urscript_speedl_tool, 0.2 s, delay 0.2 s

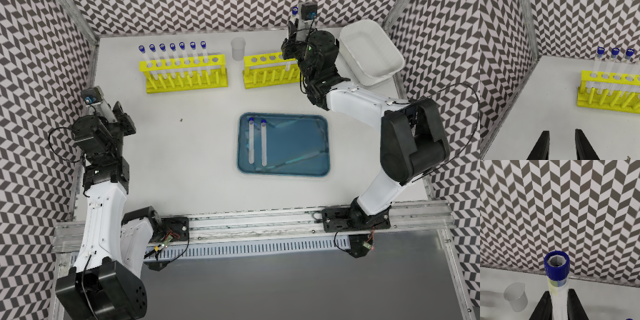R 150 584 580, -22 11 97, 97 1 22, 15. L -345 638 350, -23 34 91, 97 0 24, 25. Camera 836, 0 95 30, 100 0 0

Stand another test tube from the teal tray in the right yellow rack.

speedl(in_tool([-0.080, -0.001, 0.005, 0.00, 0.00, 0.00]), a=5) # right
rq_move(255) # right
speedl(in_tool([0.000, 0.000, 0.000, 0.00, 0.00, 0.00]), a=5) # left
rq_move(186) # left
